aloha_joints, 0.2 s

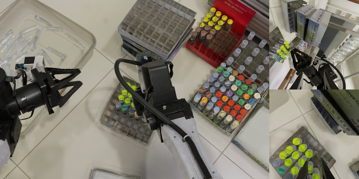R joints 27 93 61 -26 -1 -3, 354 -22 108, 46 28 -84, 51 -86 0, 22. L joints 15 65 29 13 60 -88, 313 144 210, 66 -72 -19, 35 8 93, 35. Camera 52 -58 970, 33 7 -94, 22 -98 0
[0.253, 1.131, 0.498, 0.230, 1.056, -1.535, 0.38, 0.478, 1.626, 1.063, -0.447, -0.023, -0.045, 0.24]

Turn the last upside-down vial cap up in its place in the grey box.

[0.253, 1.131, 0.498, 0.230, 1.056, -1.535, 0.39, 0.477, 1.639, 1.052, -0.426, -0.012, -0.043, 0.22]
